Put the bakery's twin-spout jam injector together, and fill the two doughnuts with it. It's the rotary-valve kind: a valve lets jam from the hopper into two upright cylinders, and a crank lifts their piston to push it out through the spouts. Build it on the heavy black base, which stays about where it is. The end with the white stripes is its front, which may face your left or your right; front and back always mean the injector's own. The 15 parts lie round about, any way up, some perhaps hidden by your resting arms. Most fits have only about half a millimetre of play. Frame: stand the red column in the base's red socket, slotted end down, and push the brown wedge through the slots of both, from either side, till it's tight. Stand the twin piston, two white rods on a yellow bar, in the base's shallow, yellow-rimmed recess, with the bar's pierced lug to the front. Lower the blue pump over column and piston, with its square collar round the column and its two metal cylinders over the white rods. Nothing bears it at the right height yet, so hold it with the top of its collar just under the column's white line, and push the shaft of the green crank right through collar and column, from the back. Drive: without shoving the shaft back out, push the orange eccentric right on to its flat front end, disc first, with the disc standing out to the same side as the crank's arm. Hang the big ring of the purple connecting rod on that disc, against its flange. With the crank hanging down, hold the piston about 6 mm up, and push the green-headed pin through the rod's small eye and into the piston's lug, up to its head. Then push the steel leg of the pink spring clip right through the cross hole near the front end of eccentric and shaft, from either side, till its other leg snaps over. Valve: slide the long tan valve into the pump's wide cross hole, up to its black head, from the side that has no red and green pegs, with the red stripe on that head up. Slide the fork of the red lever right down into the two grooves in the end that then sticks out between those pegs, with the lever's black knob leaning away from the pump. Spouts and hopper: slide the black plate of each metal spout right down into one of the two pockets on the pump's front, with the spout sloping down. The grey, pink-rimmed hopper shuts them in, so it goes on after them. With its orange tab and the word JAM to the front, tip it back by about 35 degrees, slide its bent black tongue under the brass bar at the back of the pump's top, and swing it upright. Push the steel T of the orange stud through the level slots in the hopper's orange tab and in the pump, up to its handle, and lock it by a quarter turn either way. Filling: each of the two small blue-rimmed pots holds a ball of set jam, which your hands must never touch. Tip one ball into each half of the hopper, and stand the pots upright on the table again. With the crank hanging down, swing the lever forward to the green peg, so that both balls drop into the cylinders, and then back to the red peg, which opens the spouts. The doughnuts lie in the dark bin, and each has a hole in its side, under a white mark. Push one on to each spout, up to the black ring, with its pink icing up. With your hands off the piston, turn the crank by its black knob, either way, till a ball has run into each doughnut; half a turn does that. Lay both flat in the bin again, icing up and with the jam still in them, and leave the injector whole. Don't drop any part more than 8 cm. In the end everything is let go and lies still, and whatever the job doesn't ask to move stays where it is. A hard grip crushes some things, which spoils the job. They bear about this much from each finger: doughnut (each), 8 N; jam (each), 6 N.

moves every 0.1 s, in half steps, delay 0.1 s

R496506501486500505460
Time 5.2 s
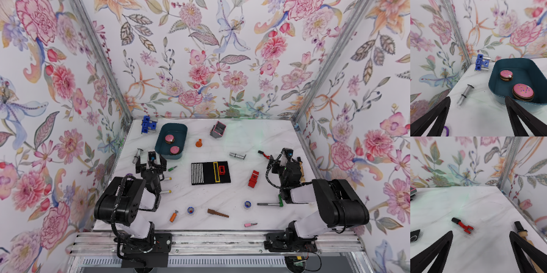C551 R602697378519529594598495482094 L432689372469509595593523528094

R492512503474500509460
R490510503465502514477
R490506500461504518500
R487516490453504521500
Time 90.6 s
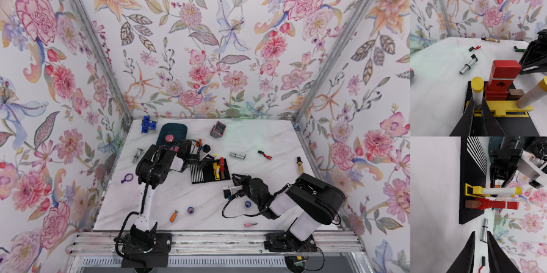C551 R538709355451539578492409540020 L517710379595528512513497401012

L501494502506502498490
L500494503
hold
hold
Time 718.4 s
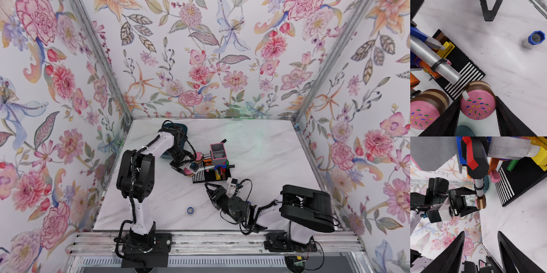C551 R504694335432521571518598488055 L483700359540590482437513423058

L510492497
L506496501
hold
hold
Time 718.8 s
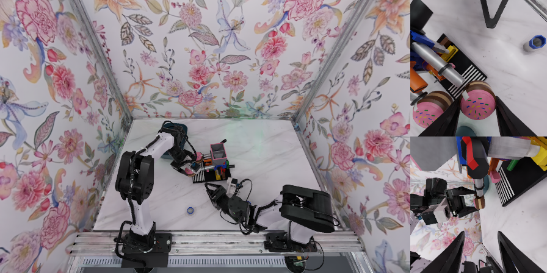C551 R504694335432521571518598488055 L484699359542589483438515423058

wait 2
L502504499
L506506501
L510506500
L513506500
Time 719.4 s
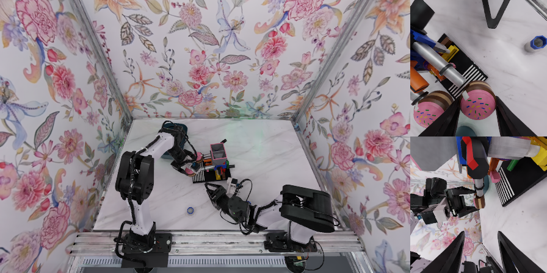C551 R504694335432521571518598488055 L485699359542589484438515423058

L508506501
L504506502
L501506502
L501506502
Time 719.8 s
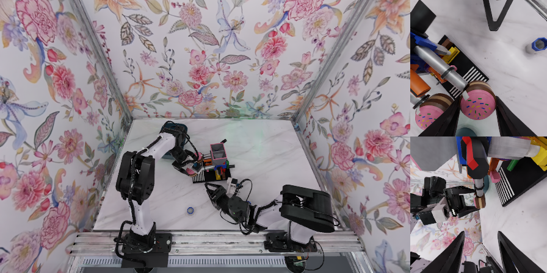C551 R504694335432521571518598488055 L486699359542589484438515423058

L501506502
L501506502
L501506502
L501506502
L501506502
L500504503
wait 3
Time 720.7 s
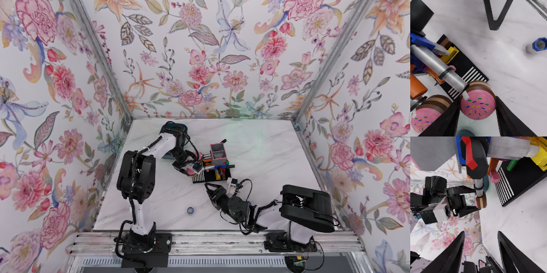C551 R504694335432521571518598488055 L486700359542589483438514423058

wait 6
L502500499
L503500498
L506500498
L507498500498502501500
L507498500
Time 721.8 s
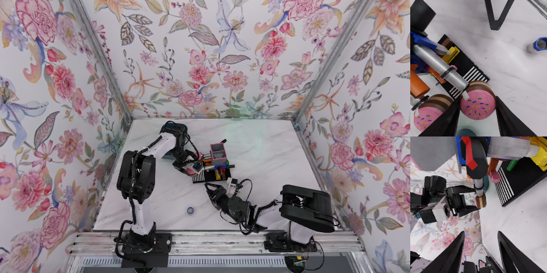C551 R504694335432521571518598488055 L486699359542589483438515423058

L506500498
L504500495
L502500496
L502500496
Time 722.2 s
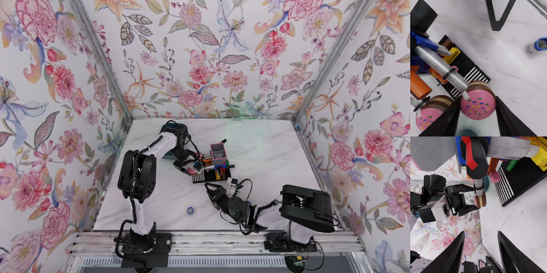C551 R504694335432521571518598488055 L487699359541589483437514423058

hold
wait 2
L507498500
L513498500
L518496501
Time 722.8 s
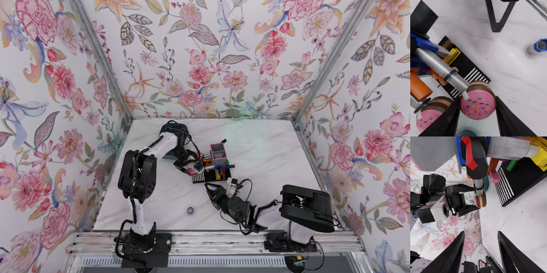C551 R504694335432521571518598488055 L488699359541589483437514423058

L517498499
L513498500
L511498502
L514498502
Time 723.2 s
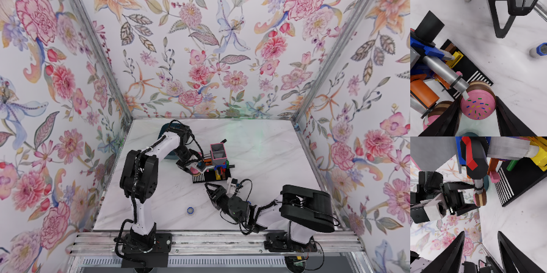C551 R504694335432521571518598488055 L491698359541589483437514424058

L511498502
L507500500
hold
hold
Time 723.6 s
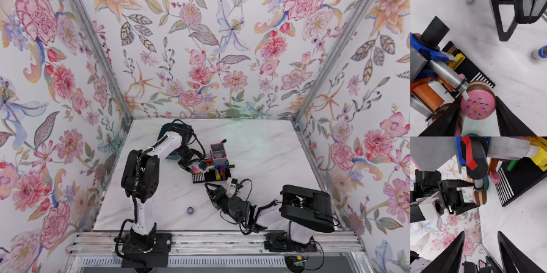C551 R504694335432521571518598488055 L492698359541589483437514423058

hold
L506500501
L511498502
L516496501499500498500
L513496500
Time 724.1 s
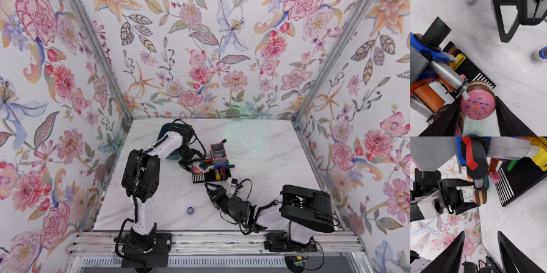C551 R504694335432521571518598488055 L494698360541589482437514423058

L507498500
hold
hold
hold
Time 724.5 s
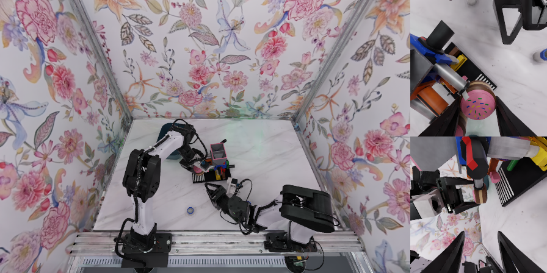C551 R504694335432521571518598488055 L494698360541589482437514423058

L500500500500500500509
L496500501500500500509
L492492503500500500506
L488484504
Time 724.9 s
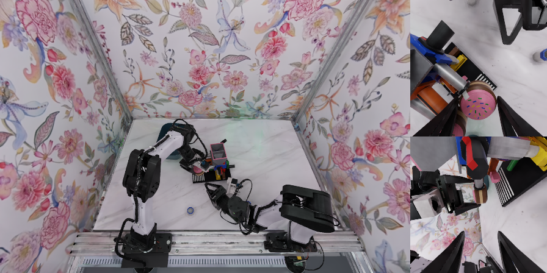C551 R504694335432521571518598488055 L494697360541589482437513423066

L483472508
L479466506
L472462506
L471460505
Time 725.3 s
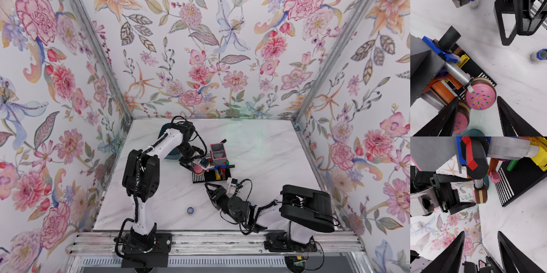C551 R504694335432521571518598488055 L493692361541589483438514423066

L477472500
L482486496
L487498493
L489502496
